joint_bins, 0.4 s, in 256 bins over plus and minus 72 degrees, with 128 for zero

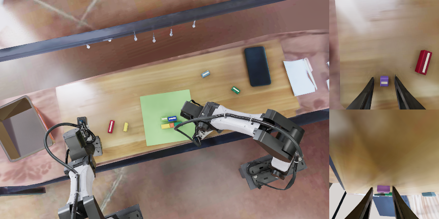R joints 40 107 59 -51 26 -73, 253 -191 16, 18 -42 -89, 90 43 -2, 37. L joints 1 92 37 -7 7 12, 333 296 14, 48 -11 -87, -22 -98 1, 40. Camera 79 91 1304, 20 -7 -98, -35 -94 0

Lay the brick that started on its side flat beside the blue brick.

128 118 128 128 128 128 105 128 128 128 128 128 128 112
